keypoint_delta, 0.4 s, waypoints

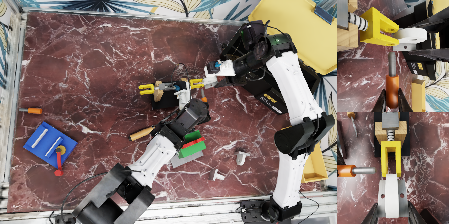R 302 743 310, -44 89 -9, -17 2 99, 40. L 256 752 216, 64 54 55, 59 -80 10, 16. Camera 857, 17 96 24, 98 -17 0

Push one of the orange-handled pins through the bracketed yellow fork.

R494510498491500540505499461 L497501504490515498509489501
